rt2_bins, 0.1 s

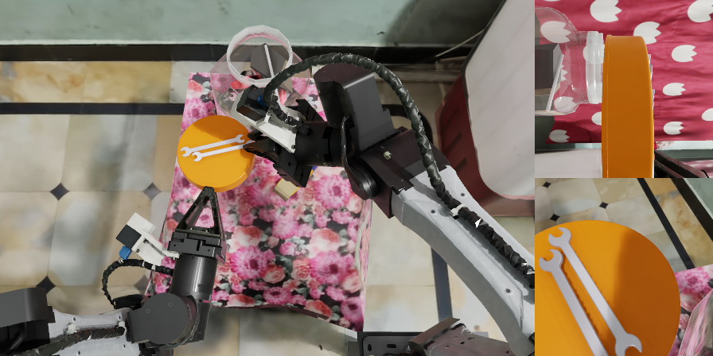R 294 -10 291, 25 78 -57, 95 -32 -1, 16. L 221 54 264, 99 -14 4, -4 3 100, 19. Camera 32 -37 919, 32 1 -95, 0 -100 -1

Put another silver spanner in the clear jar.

0 132 127 143 118 123 129 255 128 128 128 128 128 128 255
